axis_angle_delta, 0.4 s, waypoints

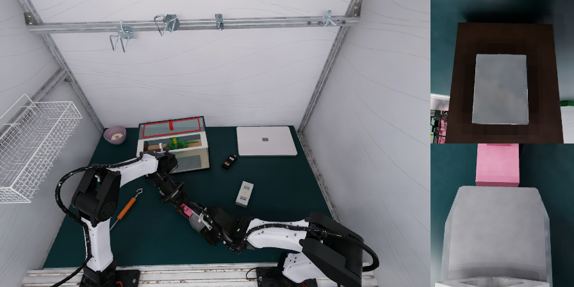R 173 -31 41, 39 50 -77, 79 -61 0, 58. L 243 57 71, -45 -57 -69, 78 -62 0, 32. Camera -129 -75 856, 67 0 -74, -2 -100 -2

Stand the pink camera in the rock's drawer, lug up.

right position: 0.0 0.0 0.0; rotation: 0.62 0.60 -0.50 0.1; gripper: 1.7
left position: 0.8 1.2 3.7; rotation: 0.80 -0.58 -0.18 1.2; gripper: 3.2
